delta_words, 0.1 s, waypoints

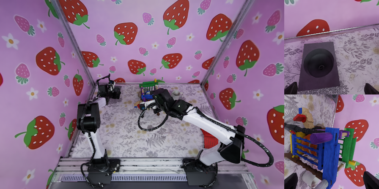R 66 589 454, -33 57 76, -18 -82 54, 93. L -245 766 673, 22 54 81, 96 1 -27, 94. Camera 882, -1 77 64, 100 1 0

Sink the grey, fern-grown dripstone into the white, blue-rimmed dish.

R right 0 tipaway 0 open 1 L left 16 down 15 away 7 ccw 5 open 1
